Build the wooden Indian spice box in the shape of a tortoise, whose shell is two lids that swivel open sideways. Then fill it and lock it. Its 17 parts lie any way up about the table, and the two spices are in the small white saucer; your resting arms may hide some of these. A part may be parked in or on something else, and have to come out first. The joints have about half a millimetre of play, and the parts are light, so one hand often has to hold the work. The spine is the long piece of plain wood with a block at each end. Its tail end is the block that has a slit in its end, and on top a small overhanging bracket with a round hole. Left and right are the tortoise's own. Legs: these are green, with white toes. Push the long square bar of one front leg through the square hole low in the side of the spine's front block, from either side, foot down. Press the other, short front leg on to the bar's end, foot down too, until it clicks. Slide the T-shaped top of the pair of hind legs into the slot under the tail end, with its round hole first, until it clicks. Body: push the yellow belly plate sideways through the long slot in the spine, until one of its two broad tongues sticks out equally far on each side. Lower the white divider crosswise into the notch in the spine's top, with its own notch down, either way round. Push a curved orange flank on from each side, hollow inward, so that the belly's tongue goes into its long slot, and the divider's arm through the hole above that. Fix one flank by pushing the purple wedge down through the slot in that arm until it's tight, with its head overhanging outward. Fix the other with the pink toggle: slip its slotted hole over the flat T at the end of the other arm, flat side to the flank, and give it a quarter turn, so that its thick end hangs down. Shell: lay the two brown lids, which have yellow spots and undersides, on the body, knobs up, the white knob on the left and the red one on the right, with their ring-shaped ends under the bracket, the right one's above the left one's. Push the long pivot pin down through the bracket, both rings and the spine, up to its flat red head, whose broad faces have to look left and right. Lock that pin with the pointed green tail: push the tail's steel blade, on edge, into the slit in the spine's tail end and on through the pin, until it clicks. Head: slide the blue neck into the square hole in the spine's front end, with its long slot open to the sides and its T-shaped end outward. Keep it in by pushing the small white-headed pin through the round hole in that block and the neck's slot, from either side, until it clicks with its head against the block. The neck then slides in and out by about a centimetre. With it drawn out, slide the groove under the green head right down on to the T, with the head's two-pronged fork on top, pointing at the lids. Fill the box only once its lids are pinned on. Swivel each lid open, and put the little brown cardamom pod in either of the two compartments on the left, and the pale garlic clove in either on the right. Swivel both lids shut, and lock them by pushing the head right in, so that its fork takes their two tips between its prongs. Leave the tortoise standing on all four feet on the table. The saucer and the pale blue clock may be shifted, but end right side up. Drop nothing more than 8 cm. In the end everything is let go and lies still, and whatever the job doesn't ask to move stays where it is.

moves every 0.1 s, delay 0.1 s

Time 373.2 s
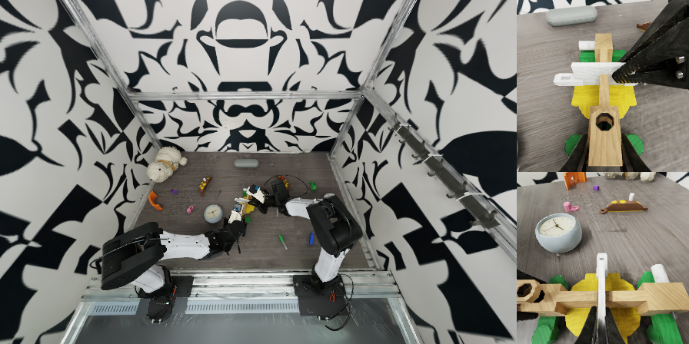C551 R489684351416550523527502596005 L481686335524550583596500473026

hold
R500504500
R500507500
R500507500
R500508500
R500508501
R500507501
R500504501
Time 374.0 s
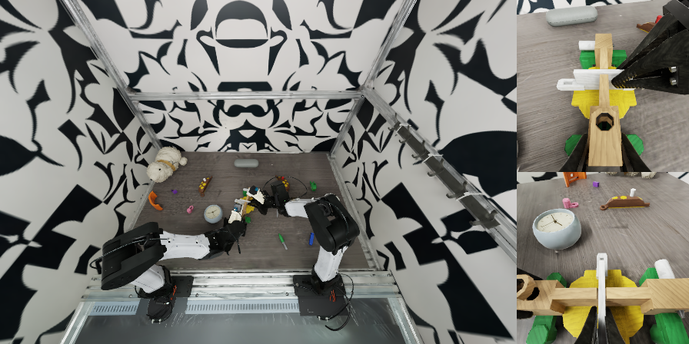C551 R489687351416550522527503596005 L481686335524550583596499473026

R501503500
R501503500
R501503500
R501503500
R501503501
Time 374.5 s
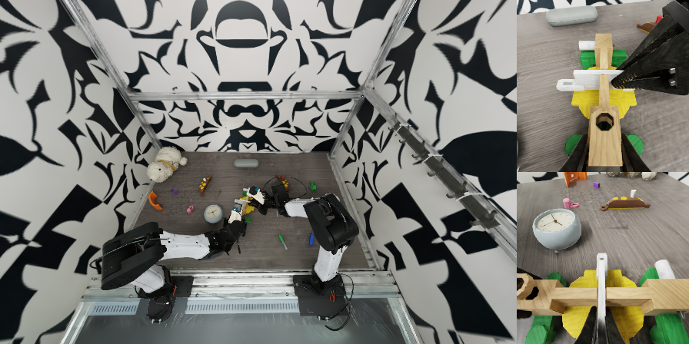C551 R489687351416549522527502596005 L481686335524550583596499473026

R501503500
R501502500
R501502500
R501503500
R501502500
R501502500
R501502500
R500501500
R500500500
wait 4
R500500500500501500521
R500500500500501500521
R500499500500500500516
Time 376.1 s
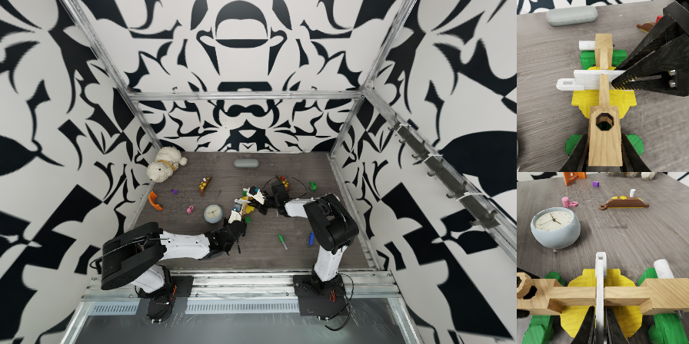C551 R490688352417550524528500596025 L481686335524550583596500473026

R499498497
R498494498
R497492499502499503500
R497492500502499503500 L500500500499500501522
R497492500502499503500 L500500500499500501522
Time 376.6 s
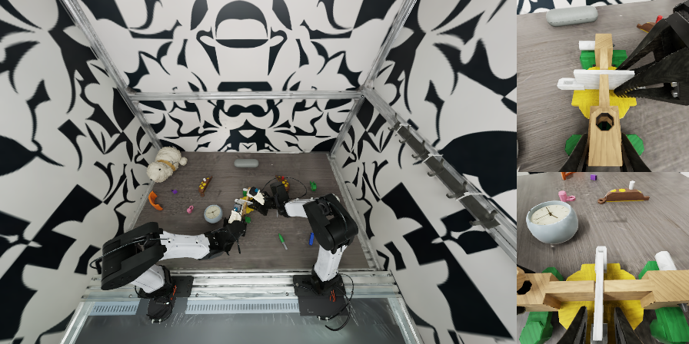C551 R490689351418552523528502596025 L481686335524550583596500473027

R497491501502499503500 L500500500500500500519
R497492501 L506492503502500496500
R498494500 L509489505503500494500
R499495500 L509489505503500494500
R511490498 L509489505503500494500
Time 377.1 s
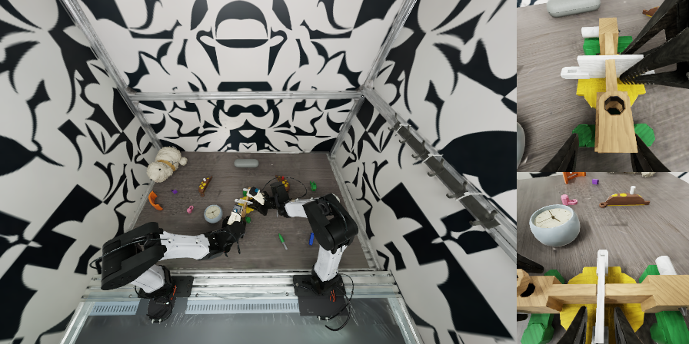C551 R489688351417550523527501596025 L478689334521554582596504473046

R523485496 L508490504503500495500
R534478495 L507492504502500496500
R540476496 L505494503501500497500
R534483493 L503496502
R530487495498498497500
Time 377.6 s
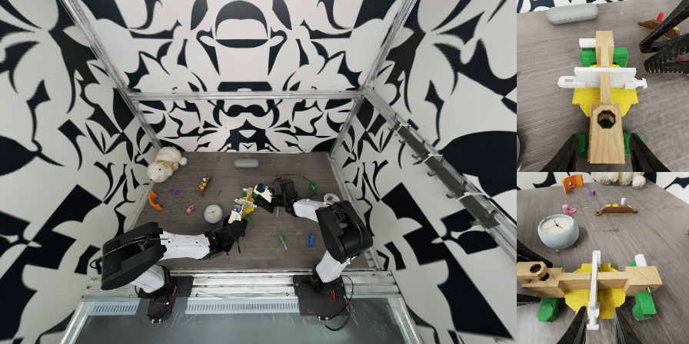C551 R498679351416547526529499596025 L480687335523551583596500473046

R528487499497497497500
R520491501497497497500 L497493487
R512492501499498498500 L494486474
R504497496499497498500 L492487476
R502499496 L475489482
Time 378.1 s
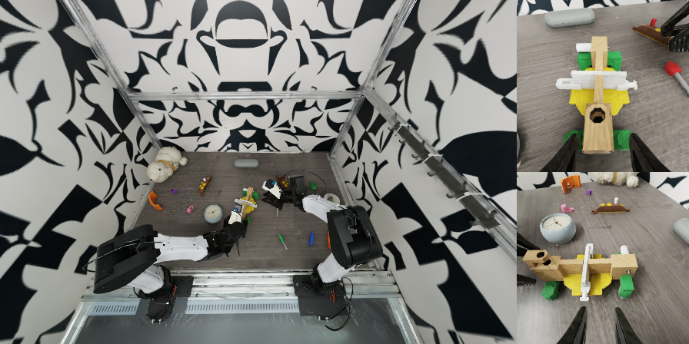C551 R507675352417549525529501596025 L483680330528548583595496470046

R502498498 L458496490498497505500
R501497500 L448496492498497507500
R501496501 L451496497496501511500
R501496501 L456501501494506517500
R500497501 L469512504491512523500
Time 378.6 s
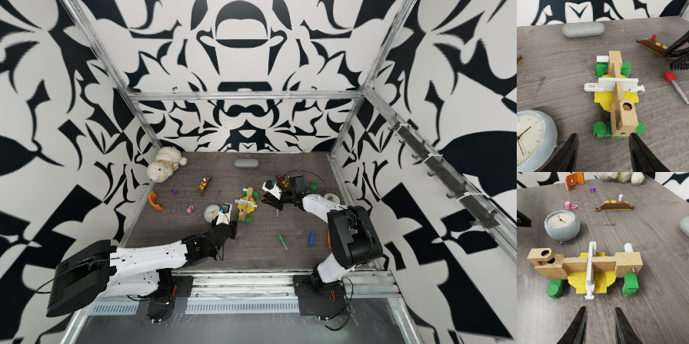C551 R507675351417550523527501596025 L470673330526547584596496473046

L481520502488516527500
L494523501486520527500
L502517503486521525500
L504517504486522524489
L504519504486522523489
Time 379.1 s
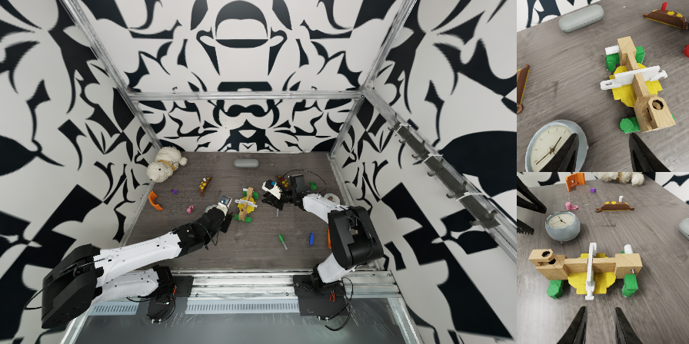C551 R507675351417550523527501596025 L466674336525562574588517456042

L503520503485523522494
L502519503485524520500
L502518503484524519500
L502518502484525517500
L503519501483526515500
